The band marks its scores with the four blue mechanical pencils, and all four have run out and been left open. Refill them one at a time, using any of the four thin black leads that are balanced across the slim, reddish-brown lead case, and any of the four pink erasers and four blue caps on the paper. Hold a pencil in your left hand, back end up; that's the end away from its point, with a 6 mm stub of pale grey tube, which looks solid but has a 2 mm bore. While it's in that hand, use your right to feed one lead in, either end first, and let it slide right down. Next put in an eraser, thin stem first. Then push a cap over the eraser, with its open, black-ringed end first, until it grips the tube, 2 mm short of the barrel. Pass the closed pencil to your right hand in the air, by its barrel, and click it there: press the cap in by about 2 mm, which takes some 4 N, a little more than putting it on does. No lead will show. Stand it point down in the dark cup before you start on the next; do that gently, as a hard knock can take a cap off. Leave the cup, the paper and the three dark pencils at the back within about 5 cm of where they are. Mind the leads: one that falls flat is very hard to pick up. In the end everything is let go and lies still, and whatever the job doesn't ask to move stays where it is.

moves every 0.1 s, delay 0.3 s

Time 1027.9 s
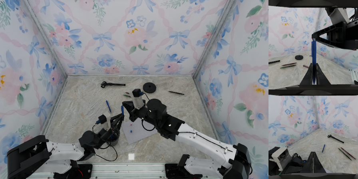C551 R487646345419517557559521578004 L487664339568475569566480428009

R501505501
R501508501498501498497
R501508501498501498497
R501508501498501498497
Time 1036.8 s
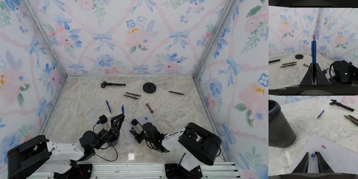C551 R497717340431552550560502580024 L488666339568477569567480428009

hold
hold
hold
hold
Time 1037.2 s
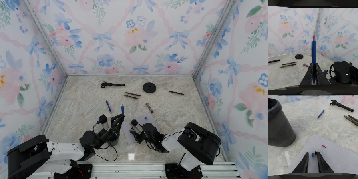C551 R497718340431551551559500581024 L488666339568477569567480428009

R499503500
R499506500
R499509500
R499508500
R499504501
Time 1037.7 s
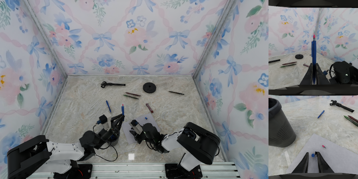C551 R497719340431552550559500581024 L488666339568477569567480428009

R498502501
R498502502
R499505501
R499505501
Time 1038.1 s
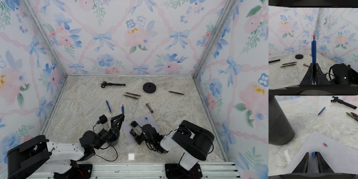C551 R497722340431552550559500581024 L488666339568477569567480428009

hold
R498498501
R499497501
R499498501
